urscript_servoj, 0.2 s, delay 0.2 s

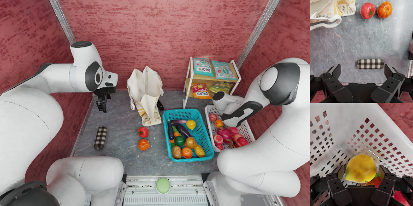R joints -20 13 4 -147 -73 141 58, 379 -503 43, -8 -59 -81, -78 -47 42, 68. L joints 1 -41 0 -152 0 111 45, 333 309 318, 1 -1 -100, -100 -2 -1, 85. Camera -115 71 870, 64 -2 -77, -1 -100 1
servoj([-0.3559, 0.2338, 0.0643, -2.5692, -1.2761, 2.4689, 1.0041]) # right
rq_move(52) # right
servoj([0.0097, -0.7226, 0.0027, -2.6502, -0.0056, 1.9412, 0.7843]) # left
rq_move(0) # left

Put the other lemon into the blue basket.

servoj([-0.3590, 0.2405, 0.0618, -2.5642, -1.2846, 2.4736, 1.0081]) # right
